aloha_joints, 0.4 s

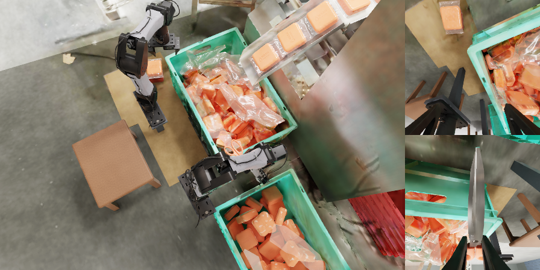R joints -6 94 56 -59 -16 73, 243 -202 387, -9 29 -95, -98 -19 3, 22. L joints 43 87 66 -74 3 -22, 174 388 446, -5 -9 -99, 91 -41 0, 91. Camera -36 -352 1662, 13 25 -96, 88 -48 0
[0.752, 1.521, 1.151, -1.285, 0.047, -0.387, 0.99, -0.101, 1.633, 0.983, -1.031, -0.271, 1.274, 0.24]

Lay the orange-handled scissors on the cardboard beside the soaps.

[0.520, 1.424, 1.102, -1.345, 0.092, -0.668, 1.00, -0.098, 1.580, 1.013, -1.065, -0.293, 1.363, 0.00]
